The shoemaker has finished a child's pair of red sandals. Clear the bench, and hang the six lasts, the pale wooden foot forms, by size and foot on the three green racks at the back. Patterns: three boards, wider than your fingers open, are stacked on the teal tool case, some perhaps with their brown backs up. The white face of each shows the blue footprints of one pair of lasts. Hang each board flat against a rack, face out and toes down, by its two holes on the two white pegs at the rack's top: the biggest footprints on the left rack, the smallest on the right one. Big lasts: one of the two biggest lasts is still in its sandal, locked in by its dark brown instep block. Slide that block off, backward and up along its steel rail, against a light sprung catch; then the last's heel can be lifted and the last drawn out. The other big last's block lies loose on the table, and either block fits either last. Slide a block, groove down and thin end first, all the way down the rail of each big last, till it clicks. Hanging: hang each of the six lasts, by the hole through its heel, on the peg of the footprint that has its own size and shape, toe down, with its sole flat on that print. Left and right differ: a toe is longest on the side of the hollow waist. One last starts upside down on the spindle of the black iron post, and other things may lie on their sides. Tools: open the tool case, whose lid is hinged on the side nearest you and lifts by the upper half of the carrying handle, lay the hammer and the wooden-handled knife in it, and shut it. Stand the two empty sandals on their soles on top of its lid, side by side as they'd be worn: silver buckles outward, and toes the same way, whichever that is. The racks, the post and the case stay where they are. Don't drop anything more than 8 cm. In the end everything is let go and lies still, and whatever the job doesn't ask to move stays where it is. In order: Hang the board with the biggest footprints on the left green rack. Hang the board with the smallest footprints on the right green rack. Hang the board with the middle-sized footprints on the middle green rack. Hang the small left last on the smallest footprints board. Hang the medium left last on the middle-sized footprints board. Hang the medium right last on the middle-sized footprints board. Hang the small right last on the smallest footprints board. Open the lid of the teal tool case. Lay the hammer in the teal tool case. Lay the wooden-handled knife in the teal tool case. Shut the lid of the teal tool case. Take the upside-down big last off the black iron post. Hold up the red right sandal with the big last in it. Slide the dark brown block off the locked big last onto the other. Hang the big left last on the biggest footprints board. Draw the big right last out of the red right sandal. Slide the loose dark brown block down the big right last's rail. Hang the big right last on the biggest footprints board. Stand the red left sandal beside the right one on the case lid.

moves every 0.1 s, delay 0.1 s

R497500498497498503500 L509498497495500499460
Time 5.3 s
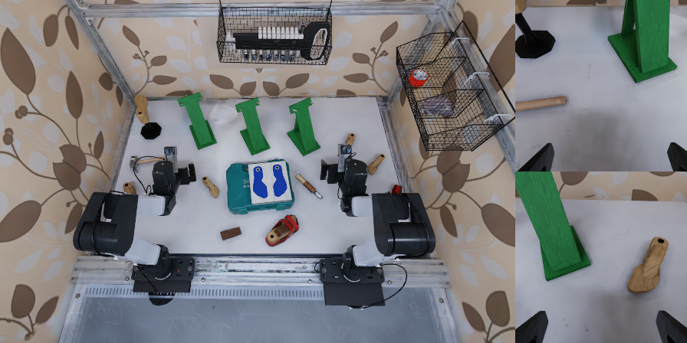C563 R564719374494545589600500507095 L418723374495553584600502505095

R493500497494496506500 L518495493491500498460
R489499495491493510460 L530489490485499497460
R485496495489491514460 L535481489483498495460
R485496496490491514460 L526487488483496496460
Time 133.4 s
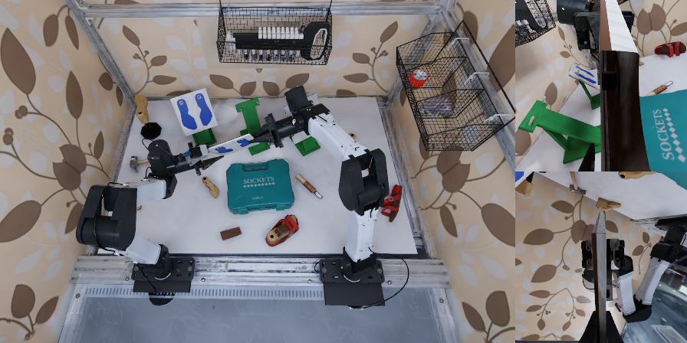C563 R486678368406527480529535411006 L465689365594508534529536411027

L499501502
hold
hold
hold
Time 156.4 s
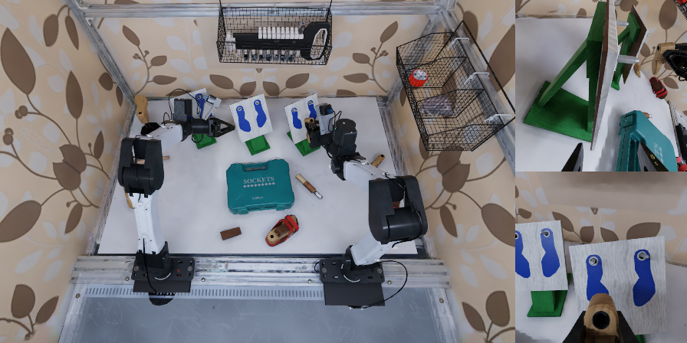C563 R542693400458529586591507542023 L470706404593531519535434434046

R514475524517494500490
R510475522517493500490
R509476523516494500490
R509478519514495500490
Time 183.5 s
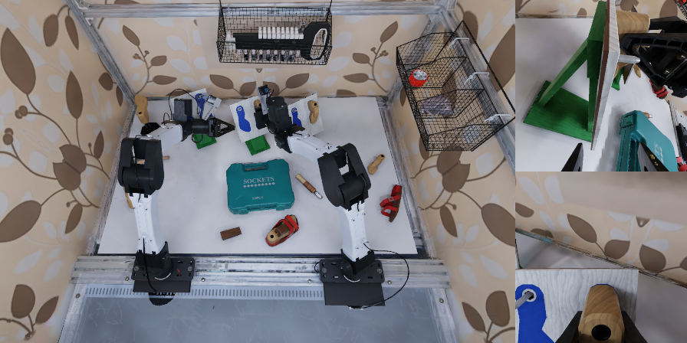C563 R494696420462537585591500541056 L470708403592533519537433436046

R505481476 L467494475493487515511
R507480476502500501500 L469491480495488513506
R510471476504501502500 L466494481495488514500
R511468477504501502500 L465501478492487515500
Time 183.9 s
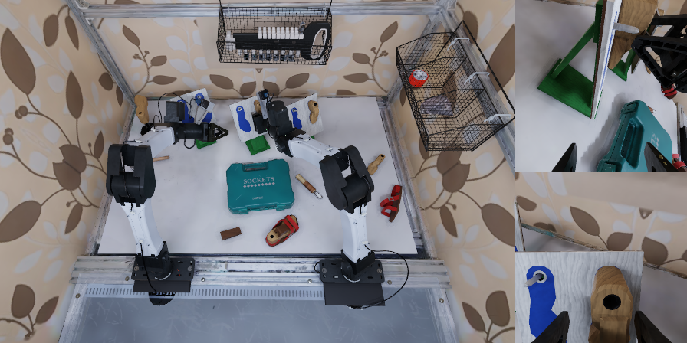C563 R495696414462539584591500541057 L461704397586544527551435444056

R511476478503501502500 L468507476491489514500
R508486487502501501500 L464505474490488515500
R506496496500502500500 L462504473490488516500
R505502499 L464505473490489515500
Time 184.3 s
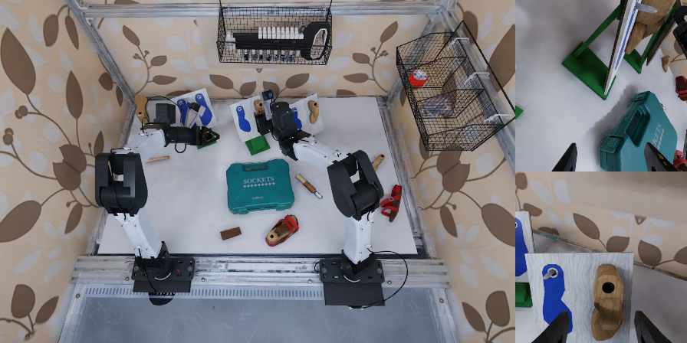C563 R497692411461537584591500541057 L452705390575557532566439456056

R505501499 L462505472490489515500
R505501499 L461507470489489516500
R505501499 L462508470489490515500
R505501499 L460508469489490515500
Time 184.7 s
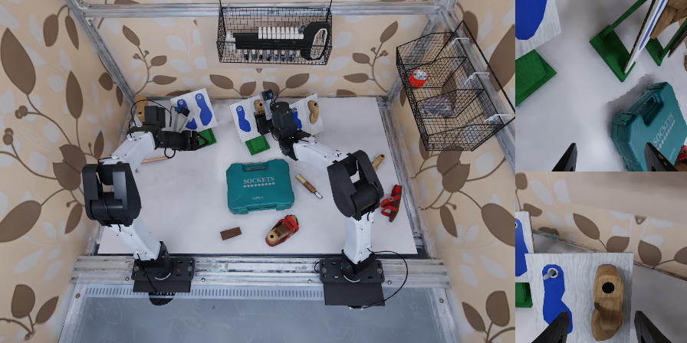C563 R497692411461537584591500541057 L441705384563569535578445469056

R505501499 L459509469488490515500
R505501499 L460510468488490514500
R504501499 L459510468487490514500
R503500499 L458510467487489514500
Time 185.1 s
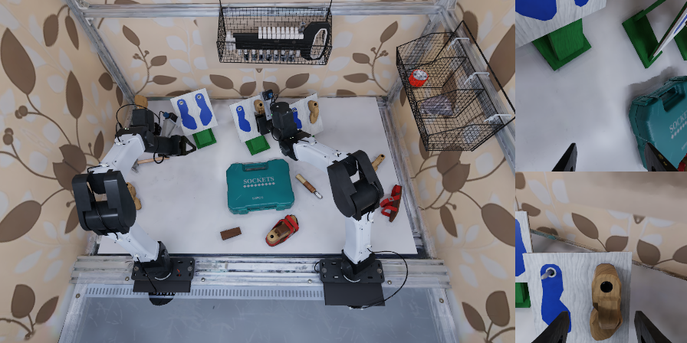C563 R497693411463538585591500540057 L429707377550580534586453482056

R501498499 L458510467487490514500
R501497499 L457510467487489514500
R500496499 L456510467487489513500
R500496499 L456511466486489513500
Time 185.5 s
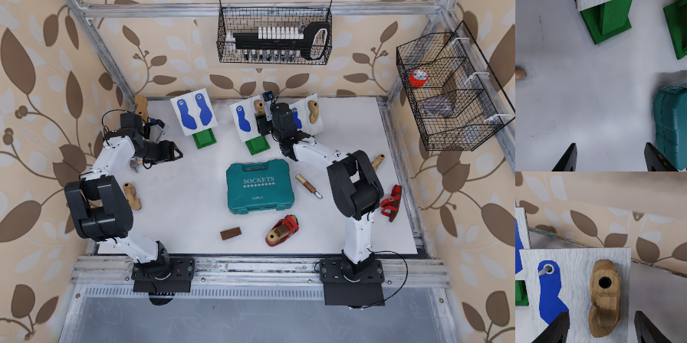C563 R498694410463539584592500540057 L416709371536588531593463497056

R500495500 L455511467486489512500
R500495500 L456511467486489512500
R500495500 L456511468486489511500
R499495500 L469508475489492509500
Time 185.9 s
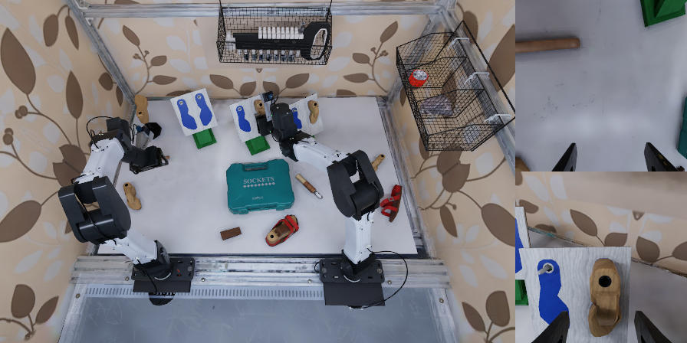C563 R498694410463539584592500540057 L402712365523594525596473512056

R500496500 L468509476489493508500
R500497500 L466510477489492508500
L458512475487490508500
L465511479488491507500
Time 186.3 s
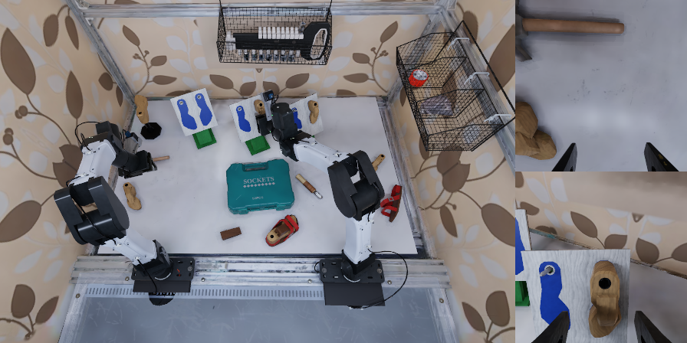C563 R498693410463538585592500540057 L392713360514597520596481523056

L466513481488492506500
L464512482488492507500
L461512482488491507500
L466510483489492506500
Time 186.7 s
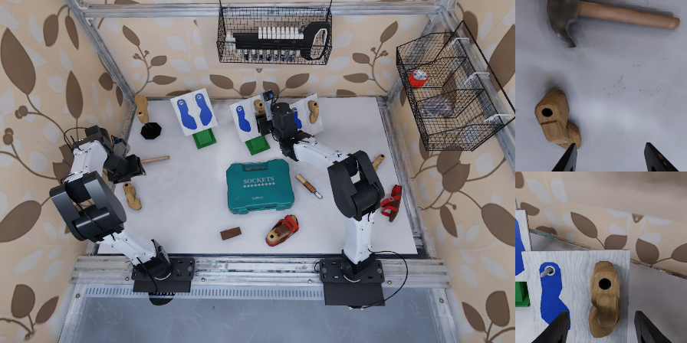C563 R498693410463538585592500540057 L381717356507599513594489533056

L472510485489495505500
L477509487490496504500
L480509488490497504500
L483509488491497503500
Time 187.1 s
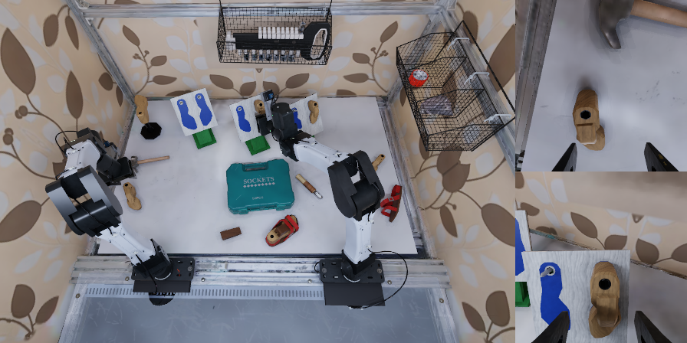C563 R498693410463538585592500540057 L373720355503600508592495539056

L488506489492498503500
L493506490493499502500
L496508491494500501500
L497510492495500500500
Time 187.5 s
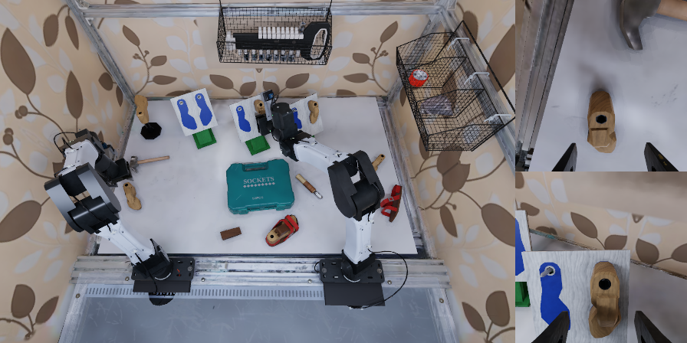C563 R498693410463538585592500540057 L371721354500600505592498540056

L498512493495500500500
L498514492495500500500
L498513492495500500500
L499512490495500500500
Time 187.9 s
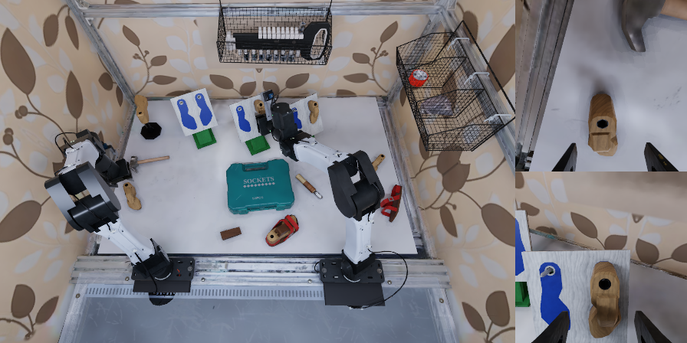C563 R498693410463538585592500540057 L371723354500600504592498540056

L500510489495500500500
L500508489495500500500
L500507489495500500500
L500507490495499500500
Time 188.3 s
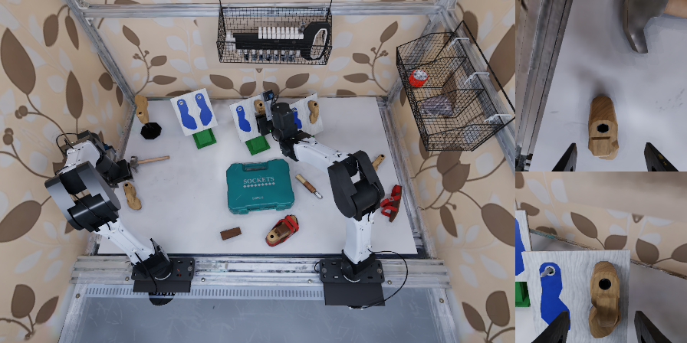C563 R498693410463538585592500540057 L371724354500600504592498539056

L500506491495499500500
L500505493496499500500
L500503495
L501501496
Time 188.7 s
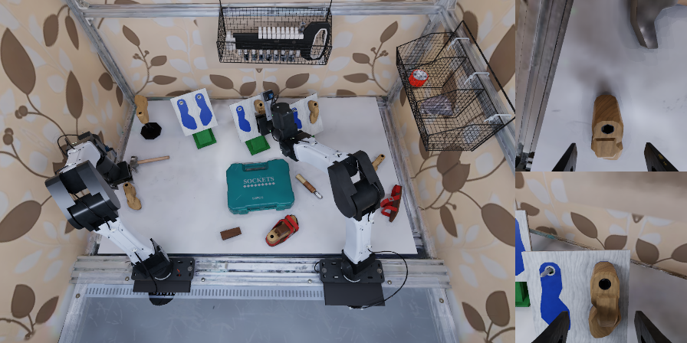C563 R498693410463538585592500540057 L370725353499600501592500539056

L501500498
hold
hold
hold
